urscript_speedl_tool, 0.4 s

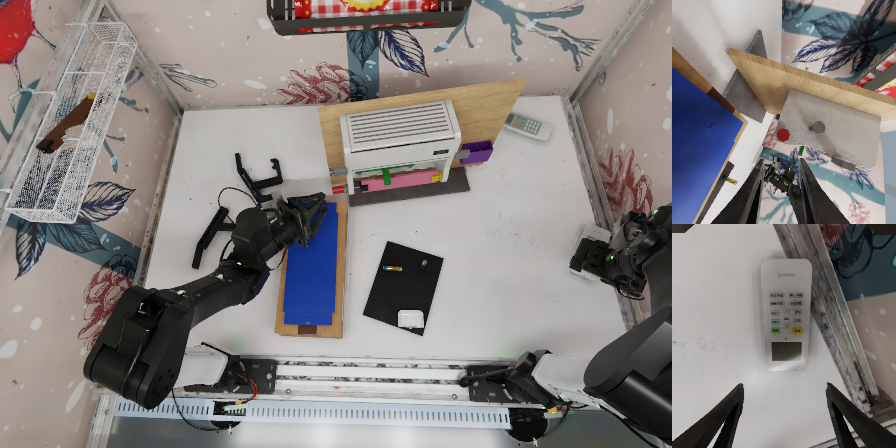R 489 794 216, 10 98 20, 87 1 -49, 81. L -89 713 356, 70 22 68, -4 -94 35, 35. Camera 853, -7 92 39, 100 8 0

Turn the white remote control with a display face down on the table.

speedl(in_tool([0.001, -0.002, 0.001, -0.01, -0.01, 0.01]), a=5) # right
rq_move(32) # right
speedl(in_tool([0.000, 0.000, 0.000, 0.00, 0.00, 0.00]), a=5) # left
rq_move(158) # left
